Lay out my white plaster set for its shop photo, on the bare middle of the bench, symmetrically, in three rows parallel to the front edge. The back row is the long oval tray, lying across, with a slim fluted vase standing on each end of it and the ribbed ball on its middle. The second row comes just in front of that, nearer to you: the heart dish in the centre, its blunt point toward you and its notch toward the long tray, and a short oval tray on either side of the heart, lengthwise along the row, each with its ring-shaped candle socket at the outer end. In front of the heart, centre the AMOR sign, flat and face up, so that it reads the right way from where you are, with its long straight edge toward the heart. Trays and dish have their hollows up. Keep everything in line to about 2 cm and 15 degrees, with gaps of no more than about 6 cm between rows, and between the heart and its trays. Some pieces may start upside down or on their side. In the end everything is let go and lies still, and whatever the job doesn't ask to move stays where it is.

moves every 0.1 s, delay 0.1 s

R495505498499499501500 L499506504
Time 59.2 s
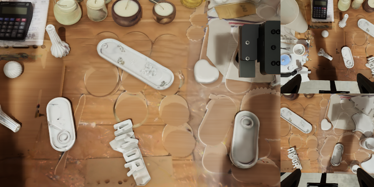C563 R552586310499590544600501500094 L420584312499586551600500502094

R490509496498498501500 L499511507498500500500
R481519492495496502500 L497521515497500500500
R472522490495494502500 L495527523498500500500
R478514491498496502500 L495522521
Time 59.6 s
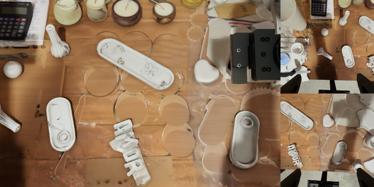C563 R549592309496592538600503503094 L420589313500588547600499502094

R478512490499497501500 L495523524499500501493
R477513490499497501500 L495522527500501501493
R470521487496495501500 L495530530499501501500
R479514490498498501500 L497523524
